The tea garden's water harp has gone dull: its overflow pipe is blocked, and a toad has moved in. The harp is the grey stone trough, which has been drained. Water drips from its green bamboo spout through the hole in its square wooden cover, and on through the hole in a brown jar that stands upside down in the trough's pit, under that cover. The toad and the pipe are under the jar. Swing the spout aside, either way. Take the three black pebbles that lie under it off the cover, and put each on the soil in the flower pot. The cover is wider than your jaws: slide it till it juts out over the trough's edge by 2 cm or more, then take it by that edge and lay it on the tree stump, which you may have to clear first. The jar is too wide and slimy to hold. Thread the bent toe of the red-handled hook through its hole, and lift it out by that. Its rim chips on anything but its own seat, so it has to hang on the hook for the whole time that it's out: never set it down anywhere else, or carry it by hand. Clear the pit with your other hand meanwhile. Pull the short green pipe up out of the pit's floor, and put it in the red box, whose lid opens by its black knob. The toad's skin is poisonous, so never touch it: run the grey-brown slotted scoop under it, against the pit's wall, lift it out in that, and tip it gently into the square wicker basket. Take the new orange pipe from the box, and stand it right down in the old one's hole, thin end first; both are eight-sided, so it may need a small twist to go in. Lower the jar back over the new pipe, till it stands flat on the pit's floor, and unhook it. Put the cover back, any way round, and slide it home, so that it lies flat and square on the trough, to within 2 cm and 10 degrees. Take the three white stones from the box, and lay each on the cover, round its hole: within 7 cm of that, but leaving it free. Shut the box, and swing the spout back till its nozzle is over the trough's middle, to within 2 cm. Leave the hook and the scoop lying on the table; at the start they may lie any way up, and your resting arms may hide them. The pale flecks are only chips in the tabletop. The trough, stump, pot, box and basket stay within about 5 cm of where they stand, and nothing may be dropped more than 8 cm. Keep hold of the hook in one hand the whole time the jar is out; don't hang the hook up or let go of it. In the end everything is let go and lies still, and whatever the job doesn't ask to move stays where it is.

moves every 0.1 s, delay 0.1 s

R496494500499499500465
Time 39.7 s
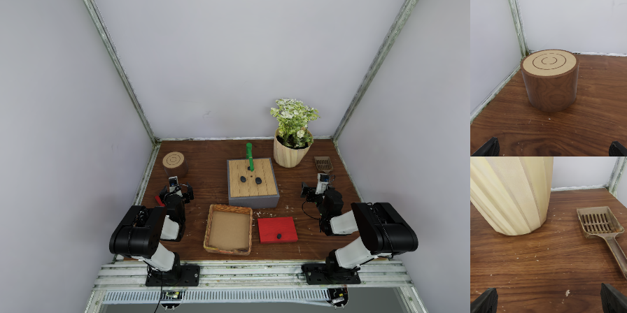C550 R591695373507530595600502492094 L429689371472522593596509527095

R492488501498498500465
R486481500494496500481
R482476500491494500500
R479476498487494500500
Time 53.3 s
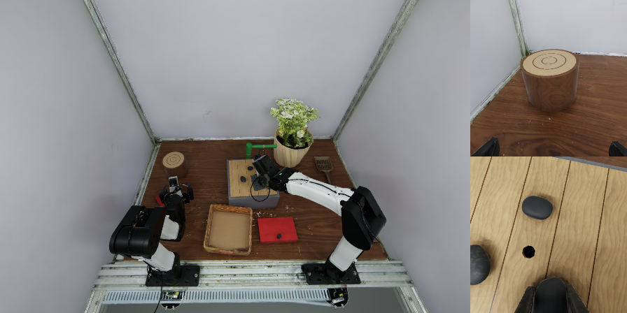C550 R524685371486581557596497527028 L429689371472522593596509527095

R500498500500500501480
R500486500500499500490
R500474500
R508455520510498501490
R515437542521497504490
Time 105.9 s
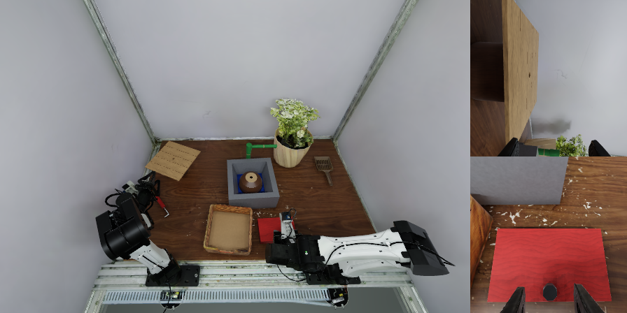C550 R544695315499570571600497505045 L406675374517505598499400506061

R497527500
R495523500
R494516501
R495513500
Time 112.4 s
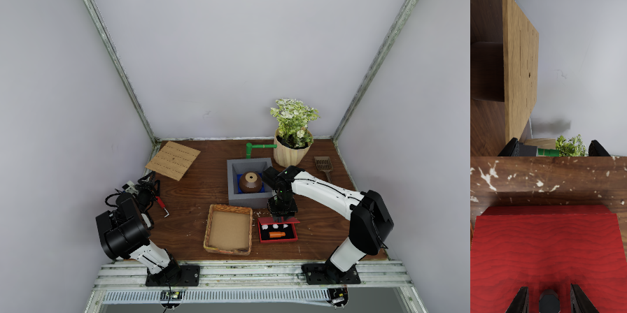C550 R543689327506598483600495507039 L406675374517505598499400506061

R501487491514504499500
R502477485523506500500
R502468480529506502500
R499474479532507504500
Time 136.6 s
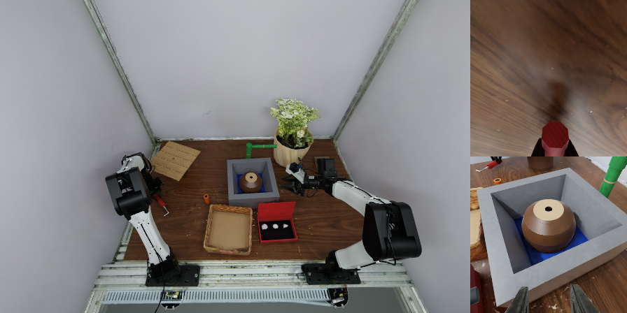C550 R552681366418546534538499593039 L402709364516597480574501567017

L528417509517501501490
L539412513524501503490
L545412517528501503490
L553417520530501502490
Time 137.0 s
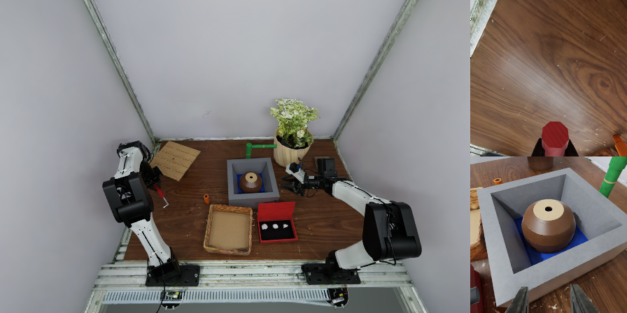C550 R552681366418546534538499593039 L409689367511599495577495564017

L558422522531501501490
L568433528532503495490
L575442532532505489490
L580450536533507485490
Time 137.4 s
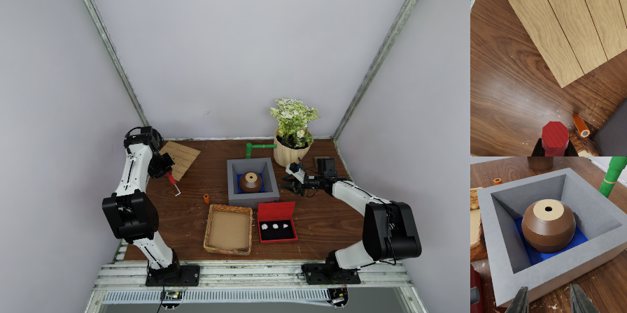C550 R552681366418546534538499593040 L428667373509597521581481555017

L583456538533508484490
L587459537534509481490
L589456538537510478490
L584458534536510476490
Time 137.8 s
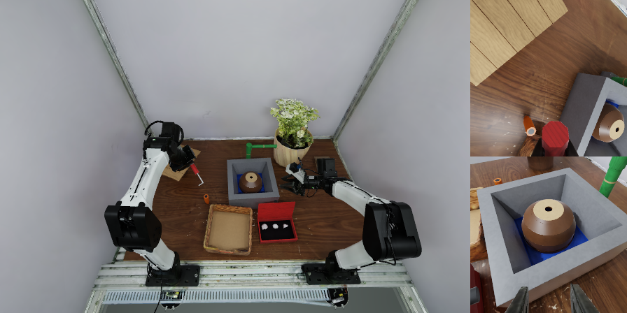C550 R552681366418546534538499593040 L457660382526585545583456535017

L579457532536510475490
L575457529535509475490
L573455526535509475490
L573452523533511473490
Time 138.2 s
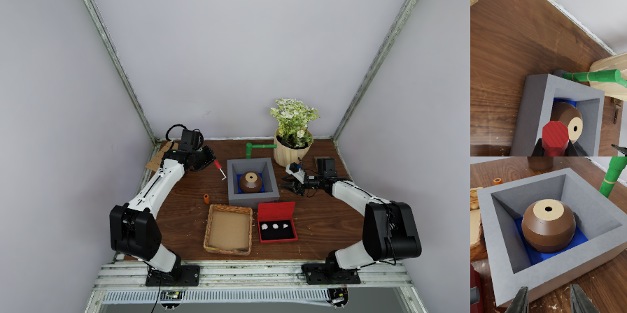C550 R552681366418546534538499593040 L480660388544568559576437516017

L572448521533512471490
L568457519528512473490
L566473516523512476490
L548498510515510483490
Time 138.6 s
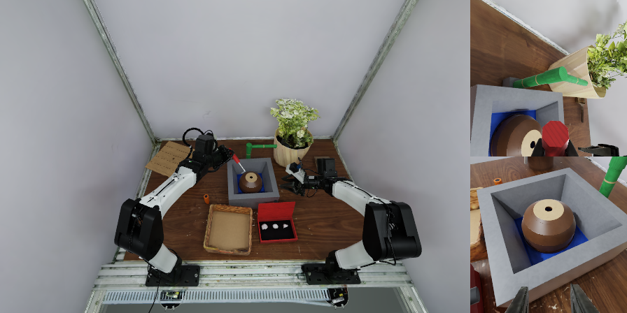C550 R552681366418546534538499593040 L497656392560547565564423496017

L531513505510507488490
L515510503509504491490
L510501503509503492490
L509490503510503492490
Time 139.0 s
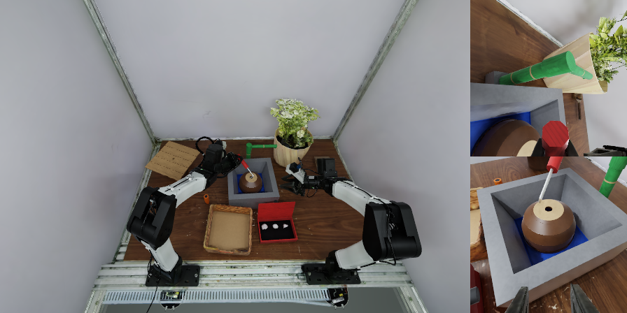C550 R552681366418546534538499593040 L505669394565543563559420493017

L509484503510503493490
L508482502509503493490
L508481501508503494490
L507481500507503494490
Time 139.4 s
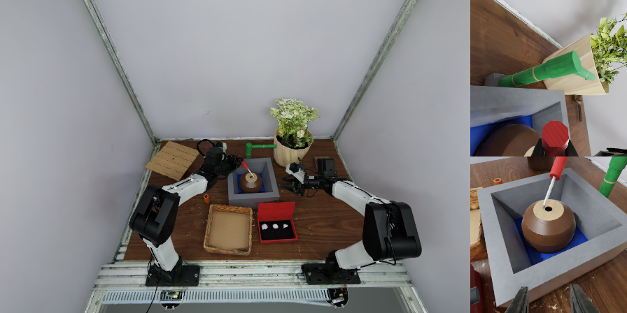C550 R552681366418546534538499593040 L505670394566540564558419490017

L507482500507503495490
L507483499506503495490
L507483499506503495490
L507484499506503495490
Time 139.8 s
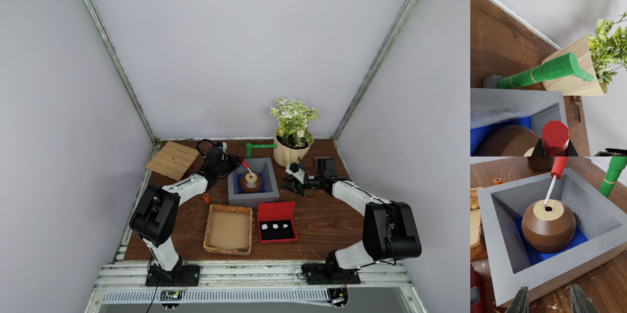C550 R552681366418546534538499593040 L506669395566539564558419490017

L507484499506503495490
L507484499506503495490
L506484499506503495490
L506484499505503495490
L506485499505503496490
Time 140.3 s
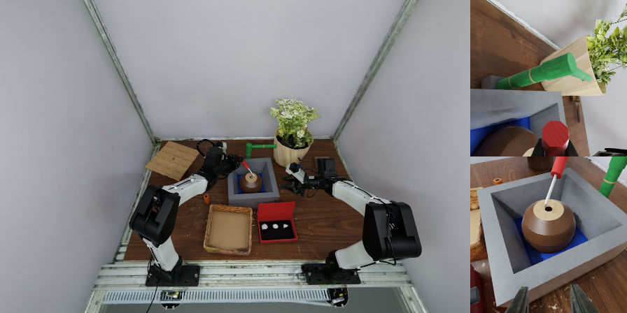C550 R552681366418546534538499593040 L506669395566538564557419489017

L505486499505502496490
L505486499505502496490
L505486499505502496490
L505486499504502496490
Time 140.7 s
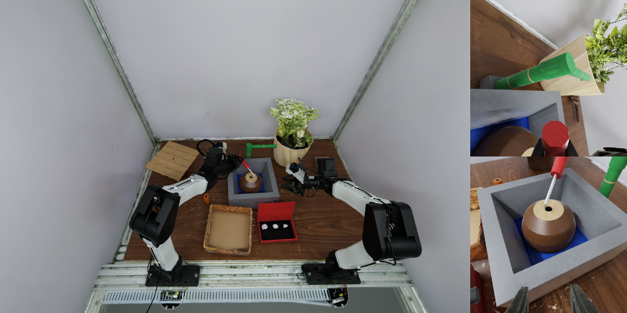C550 R552681366418546534538499593040 L506669394567537564557418488017

L505486500504502496490
L505486500504502497490
L505486500505502497490
L505486499505502497490
L505486499505502497490
L502488501505502497490
L500491503505501497490
L499493503506501497490
L499496503506501498490
L499495503506501498490
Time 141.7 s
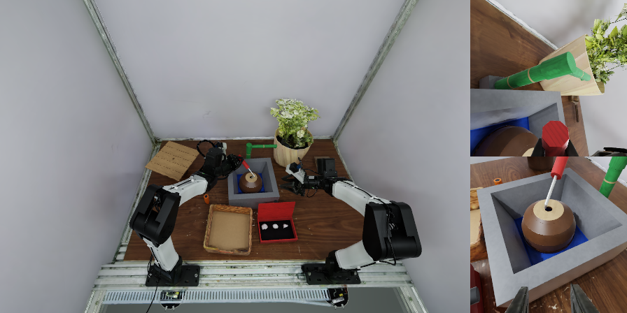C550 R552681366418546534538499593040 L506670394567537564556418488017

L498493504506501498490
L498492504506501498490
L498492504505501499490
L498492503505501499490
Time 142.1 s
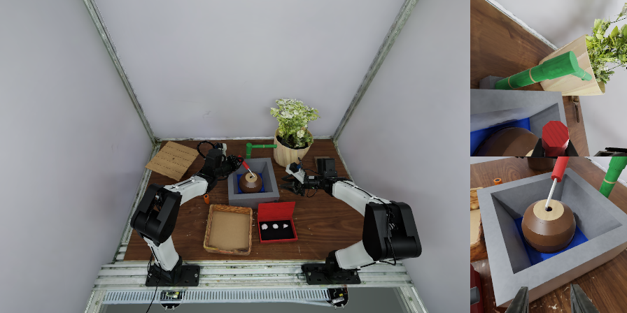C550 R552681366418546534538499593040 L506670395567536565556418487017

L499492502505501499490
L499492502504501499490
L499492502504501499490
L499492502504501499490
L499492502504501499490
L499492502504501499490
L499492502504501499490
L500492502504501498490
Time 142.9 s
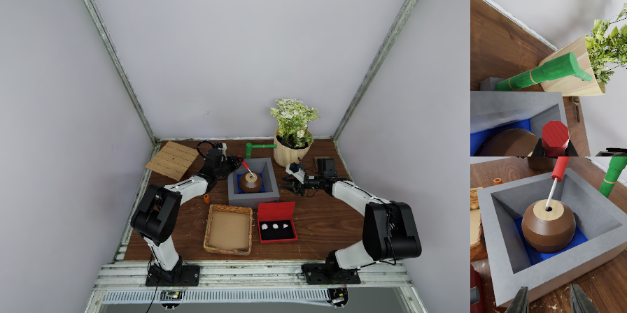C550 R552681366418546534538499593040 L506670395567535565556418486017

L500494501503501499490
L500495501
L500496500
L500496501
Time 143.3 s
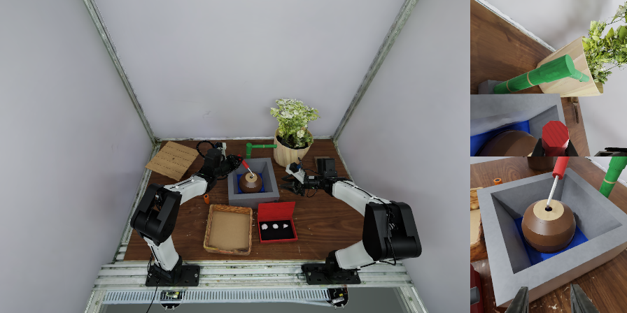C550 R552681366418546534538499593040 L505669395568534565556418484017

L500496500
L500496500
L500496501
L500496501
L500496501
L500496501
L500496501
L500496501
L500499500
L500501500
L500505500
L500508500
L499510501
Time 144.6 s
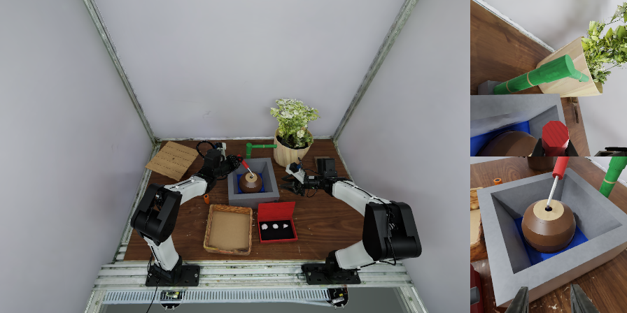C550 R552681366418546534538499593040 L505670395568533565555418483017

L497509501
L496508502
L495507502
L498506500504502505490
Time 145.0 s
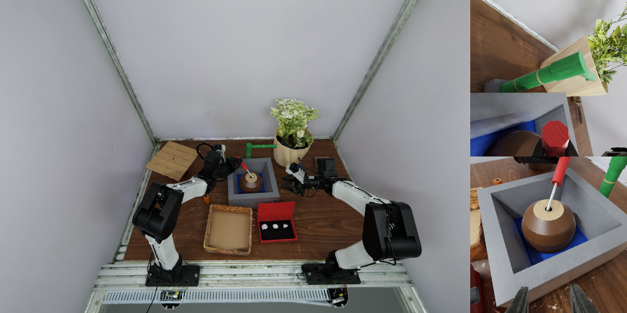C550 R552681366418546534538499593040 L504674395568533565556418484017

L501506498508503512490
L505500497512504518490
L507496495513504522490
L507493495514503526490
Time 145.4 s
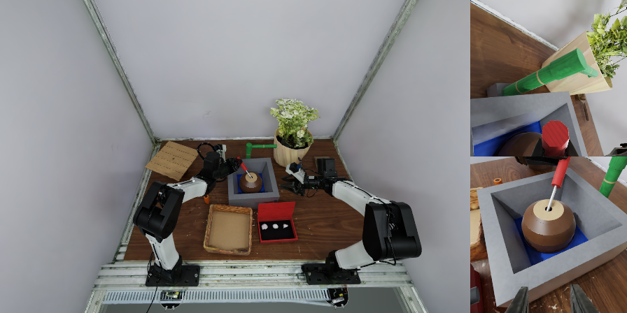C550 R552681366418546534538499593040 L506674395569534564562426473017

L506490496515502527490
L504487497516501527490
L504486497517500527490
L505486496517499526490
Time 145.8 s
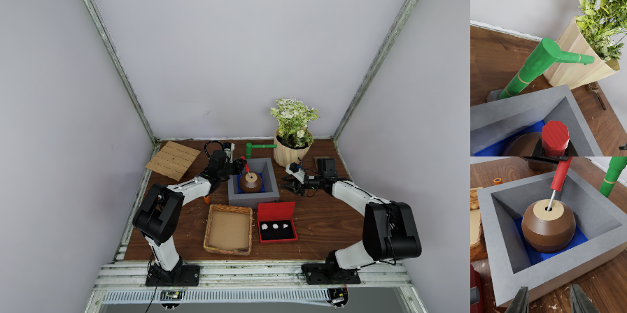C550 R552681366418546534538499593040 L511671392566539565573446458017

L505485496518499526490
L506483495518499525490
L506480496519500524490
L507478495520500524490
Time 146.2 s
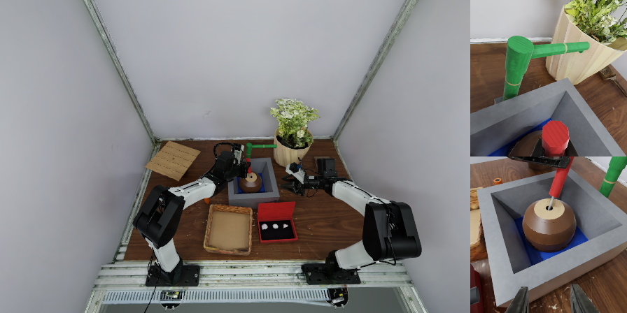C550 R552681366418546534538499593040 L516672389559544568581471448017

L508476495520500523490
L510476493521500522490
L511475492521501521490
L514475491520502519490
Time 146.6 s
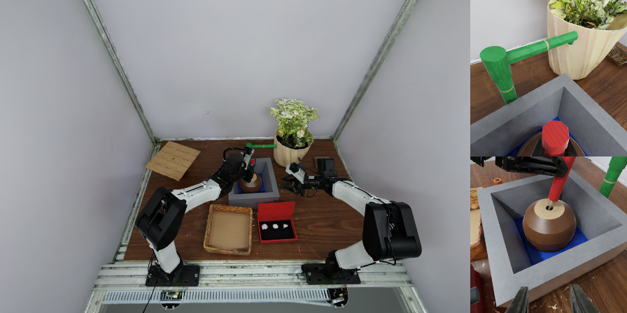C550 R552681366418546534538499593040 L520672386553545571582495442017

L516475490519502518490
L514479490515502513490
L512485491511501509490
L506489495507499504490
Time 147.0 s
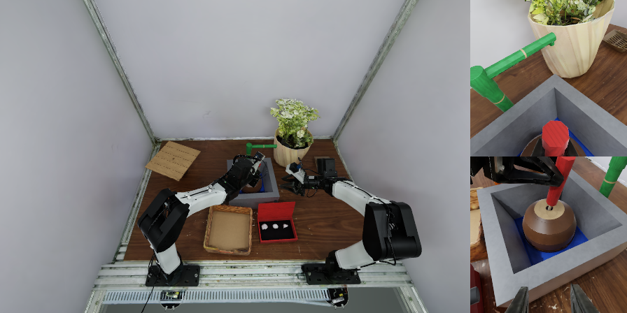C550 R552681366418546534538499593040 L525671382550544575576519438017

L503492496505499502490
L502492497504499500490
L502493498503499500490
L501493498503498499490
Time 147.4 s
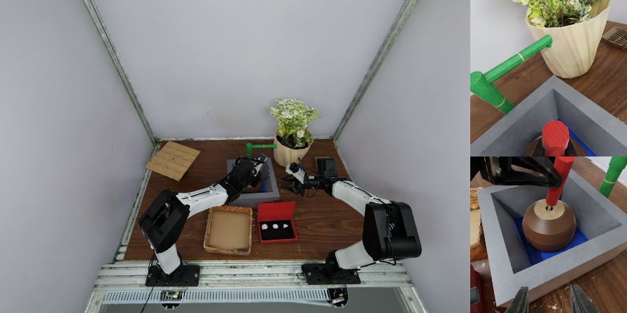C550 R552681366418546534538499593040 L526671382549543576575522438017

L502493498502498499490
L502493497
L502494497
L501494497
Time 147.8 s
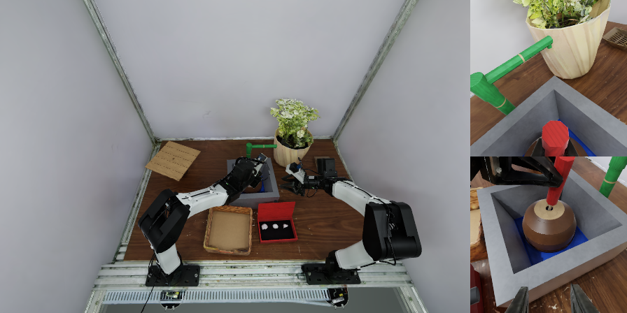C550 R552681366418546534538499593040 L526670382549543576576523439017

L501494498
L501494498
L501494498
L501494498
L501494498
L501494498
L501494498
L500495499
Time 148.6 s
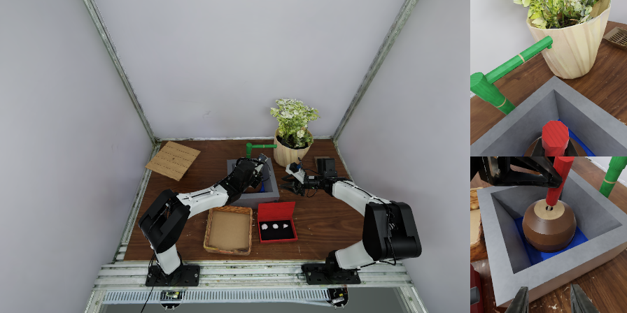C550 R552681366418546534538499593040 L526670381548542577576524440017

L500495499
L500495499
L500495499
L500496499
L500496499
L500495499
L500496499
L500496499
L500496499
L500496499
L500492499502500499490
L501488498503501499490
L501483497505501499490
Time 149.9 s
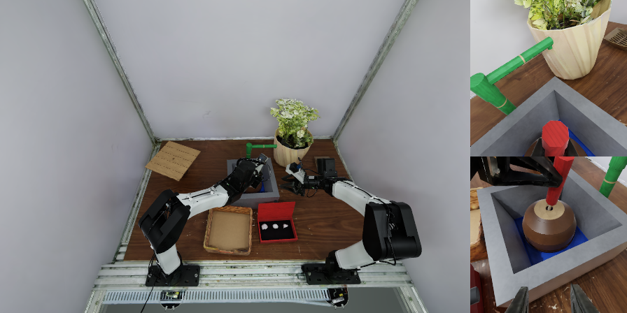C550 R552681366418546534538499593040 L526670381548542577576524440017

L501478496506501499490
L501473495507501498490
L501471495507500498490
L500466495508500497490
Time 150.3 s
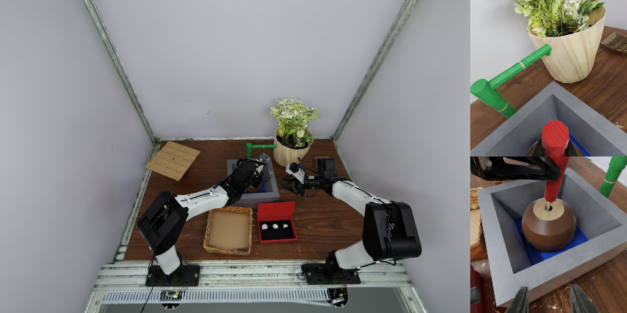C550 R552681366418546534538499593040 L527667380549539578576525440017

L499462495509500496490
L497457496508499496490
L496453497507499497490
L497448497506499498490
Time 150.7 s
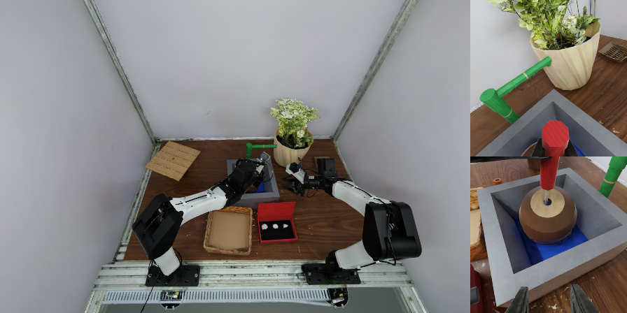C550 R552681366418546534538499593040 L527660378550535579576526441017

L498440498506500498490
L499431499506500497490
L498428499506500497490
L492431501506499497490
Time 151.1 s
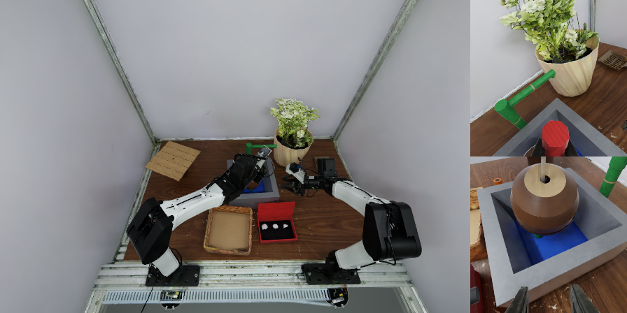C550 R552681366418546534538499593040 L528647377550533580577526441017

L486436502505499498490
L468448508504493499490
L454456514503489499490
L441466520503485499490
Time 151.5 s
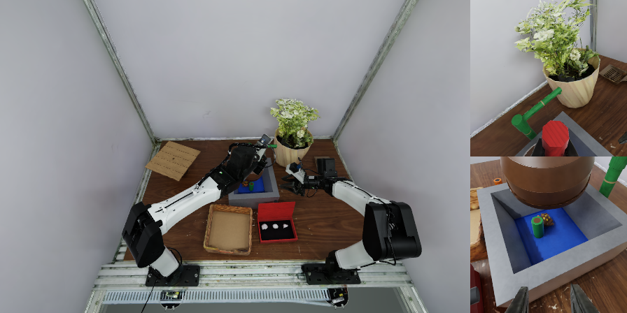C550 R552681366418546534538499593040 L523634378548531582579526444017

L436471523503484499490
L437473522504485498490
L438476520504486498490
L439480519504486498490
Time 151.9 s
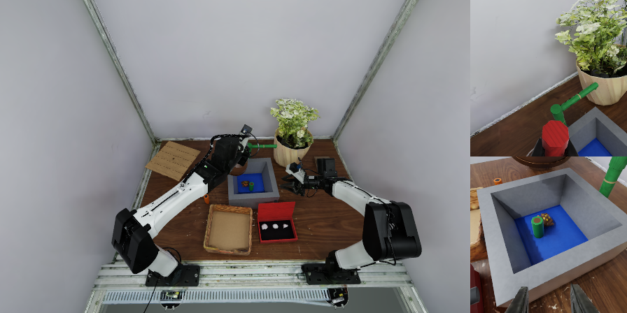C550 R552681366418546534538499593040 L506631385535531588586527456017

L439485519503486499490
L440488519502486500490
L440489519503486500490
L440487518503487499490
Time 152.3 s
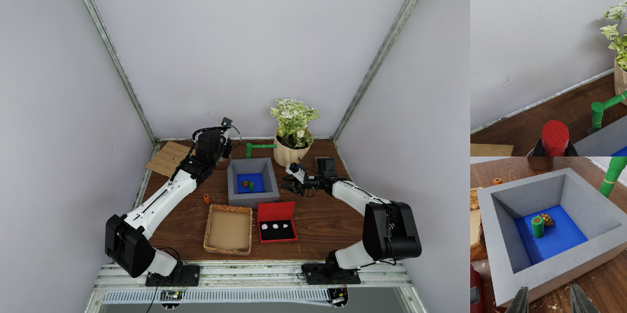C550 R552681366418546534538499593040 L487629392520531593592527471017

L441485517504487499490
L441483517505487499490
L443482517505488500490
L443481518505488500490
